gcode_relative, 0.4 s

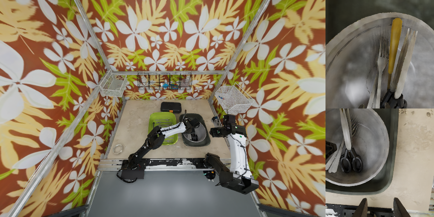R 185 -335 204, 36 3 -93, 8 -100 0, 34. L 259 -189 77, 26 -33 -91, 0 -94 34, 28. Camera -119 64 893, 63 0 -78, -1 -100 0

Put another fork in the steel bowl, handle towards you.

T1 G91 G1 X0.0 Y0.0 Z0.0 A0.0 B0.0 C0.0 S34.3
T2 G91 G1 X11.0 Y17.7 Z39.5 A2.1 B-0.5 C-6.9 S33.3
